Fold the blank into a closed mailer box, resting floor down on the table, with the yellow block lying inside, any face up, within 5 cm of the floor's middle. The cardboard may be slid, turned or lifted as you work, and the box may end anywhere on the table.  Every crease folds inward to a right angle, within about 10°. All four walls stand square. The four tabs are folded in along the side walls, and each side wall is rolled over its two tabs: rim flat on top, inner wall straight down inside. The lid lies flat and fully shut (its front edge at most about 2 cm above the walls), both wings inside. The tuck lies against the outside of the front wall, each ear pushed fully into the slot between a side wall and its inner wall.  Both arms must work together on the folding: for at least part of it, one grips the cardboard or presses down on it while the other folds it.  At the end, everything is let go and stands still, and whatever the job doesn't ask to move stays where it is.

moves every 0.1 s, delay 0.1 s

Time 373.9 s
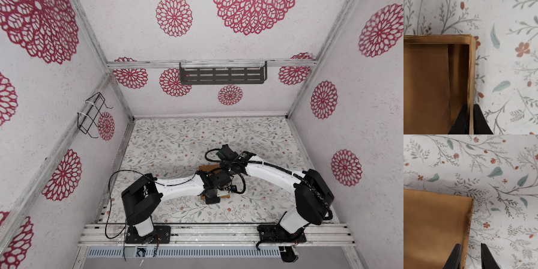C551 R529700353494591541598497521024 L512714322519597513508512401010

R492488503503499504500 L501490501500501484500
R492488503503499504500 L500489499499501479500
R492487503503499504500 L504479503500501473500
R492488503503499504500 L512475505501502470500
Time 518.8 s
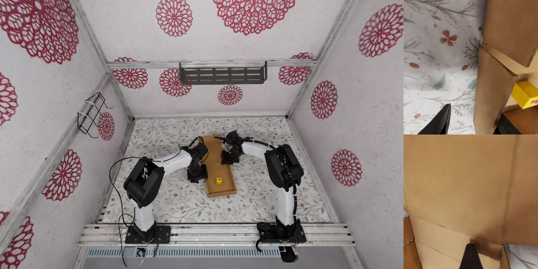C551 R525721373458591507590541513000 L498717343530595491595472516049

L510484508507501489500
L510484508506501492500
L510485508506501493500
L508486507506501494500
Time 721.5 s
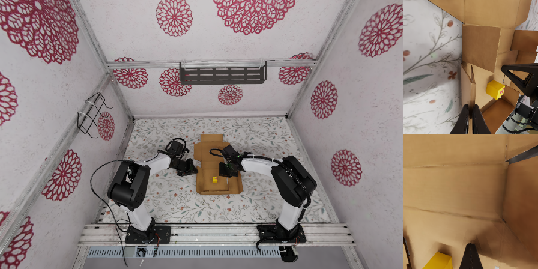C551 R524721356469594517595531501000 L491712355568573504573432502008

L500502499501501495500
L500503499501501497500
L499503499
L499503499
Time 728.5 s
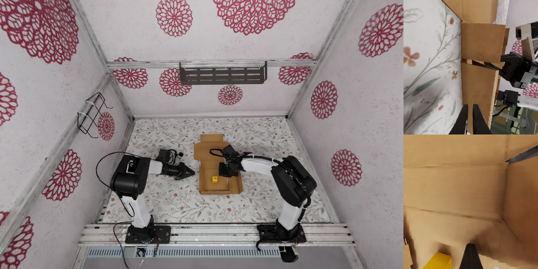C551 R524721356469594517595531501000 L487715354591541504541409501009

L500499502
L500498502
L500498502
L500498502
L500498502
L500498502
L500498502
L500495502500500502500
L499492502500500505500
L499488501501500507500
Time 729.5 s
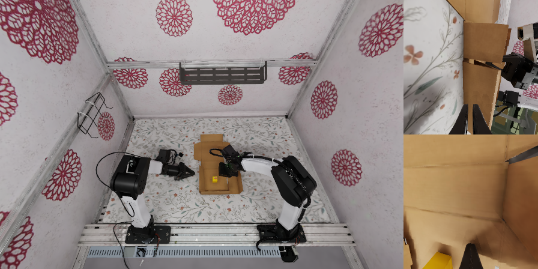C551 R524721356469594517595531501000 L487715354590543504543410502009

L499485500502501508500
L500483499503502509500
L500484499503502509500
L502487497502502511509
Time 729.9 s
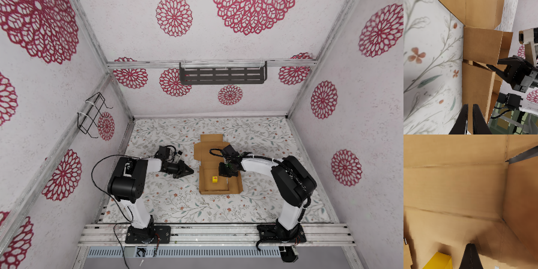C551 R524721356469594517595531501000 L485712355587549505549413504009

L505489495502502512509
L506489496502502512505
L506489498502502512500
L505489499502501512500
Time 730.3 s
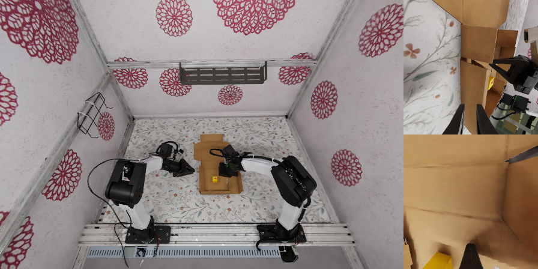C551 R524721356469594517595531501000 L486710354581559504558419503017

L505489499502501513500
L505489498501500513500
L504488498501500513500
L505491499501500513500
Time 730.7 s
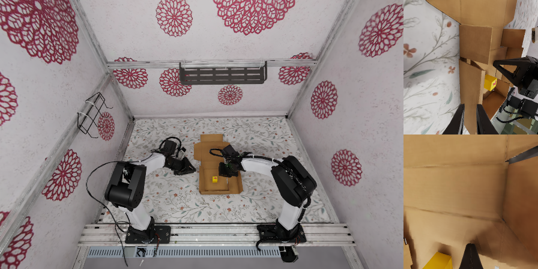C551 R524721356469594517595531501000 L487709355573568503568427502017

L506494498501500513500
L508496498501500513500
L508497499502500513500
L507498500502499513500
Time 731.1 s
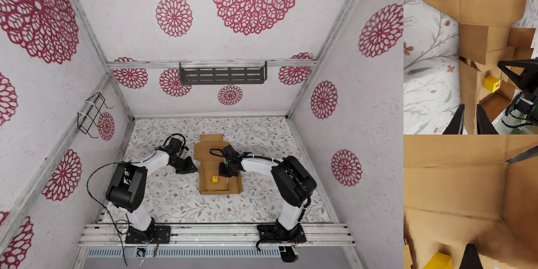C551 R524721356469594517595531501000 L489708354564576502576436501017

L507499501501499513500
L507500500501499513500
L507502500500499513500
L504505499500499512500
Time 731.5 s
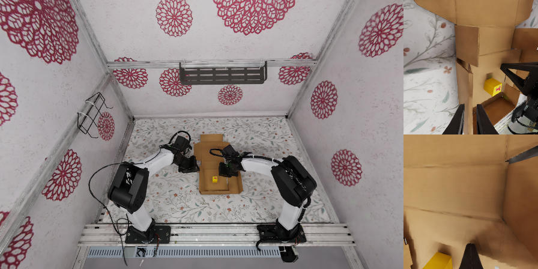C551 R524721356469594517595531501000 L492707355555583504583445499017

L501507499499499511500
L500506499499499510500
L500505499500499509500
L502504499500500508500
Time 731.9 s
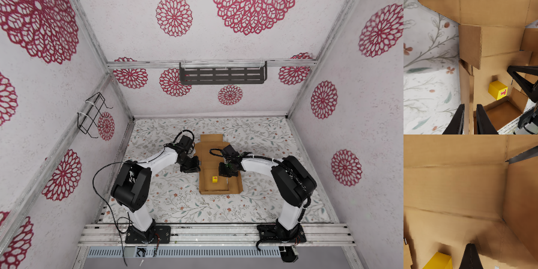C551 R524721356469594517595531501000 L493709355547588504588453500017

L502504499500500508500
L502503500500500506500
L501502500500500505500
L501502499500500503500
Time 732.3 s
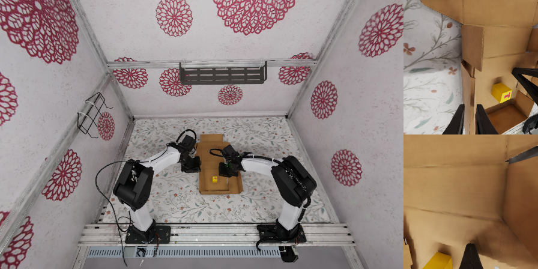C551 R524721356469594517595531501000 L493709355542591504591458500017

L502501499
L503501499
L503501499
L503500499
L503500499
L503500499
L503501499
L503500499
L503500499
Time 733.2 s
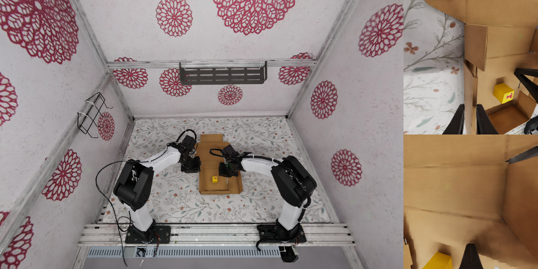C551 R524721356469594517595531501000 L492710354540591504591459500017

L502500500
L503500500
L502500500
L502500500
L502500500
L502500500
L502500500
L502500499
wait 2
